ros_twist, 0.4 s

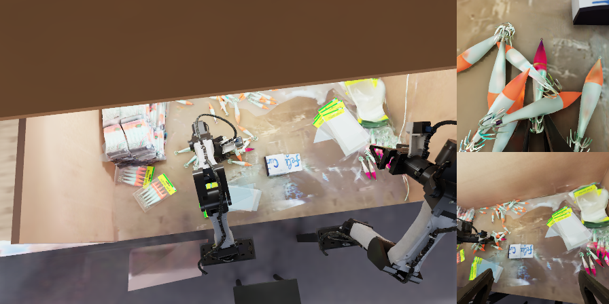R 232 -254 414, 72 20 -66, 1 -96 -28, 93. L 393 163 14, 7 -65 -76, -99 -10 -1, 16. Camera 37 226 1239, 28 -4 -96, -13 -99 0

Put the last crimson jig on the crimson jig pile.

right_twist: {linear: {x: 0.000, y: 0.000, z: 0.000}, angular: {x: 0.00, y: 0.00, z: 0.00}}
right_gripper: {position: 0.093}
left_twist: {linear: {x: 0.001, y: 0.007, z: 0.027}, angular: {x: 0.15, y: 0.00, z: 0.01}}
left_gripper: {position: 0.000}
